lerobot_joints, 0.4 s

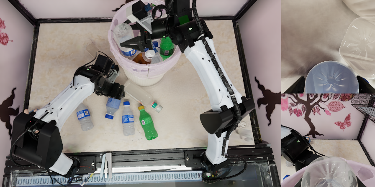R joints 25 130 135 -38 -67 -32, 448 40 320, -4 98 -21, 100 4 1, 60. L joints -23 113 79 -51 18 -7, 322 108 34, -6 -30 -95, -29 -91 30, 78. Camera 155 -2 759, 22 -1 -98, -4 -100 1
{"right_j1.pos": 25.0, "right_j2.pos": 130.1, "right_j3.pos": 134.9, "right_j4.pos": -38.3, "right_j5.pos": -67.0, "right_j6.pos": -32.0, "right_grip.pos": 65, "left_j1.pos": -23.1, "left_j2.pos": 113.3, "left_j3.pos": 78.5, "left_j4.pos": -51.1, "left_j5.pos": 18.4, "left_j6.pos": -6.9, "left_grip.pos": 84}

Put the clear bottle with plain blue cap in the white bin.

{"right_j1.pos": 25.2, "right_j2.pos": 129.9, "right_j3.pos": 134.8, "right_j4.pos": -39.1, "right_j5.pos": -67.4, "right_j6.pos": -31.9, "right_grip.pos": 26, "left_j1.pos": -23.3, "left_j2.pos": 113.6, "left_j3.pos": 78.4, "left_j4.pos": -50.4, "left_j5.pos": 18.5, "left_j6.pos": -7.6, "left_grip.pos": 80}
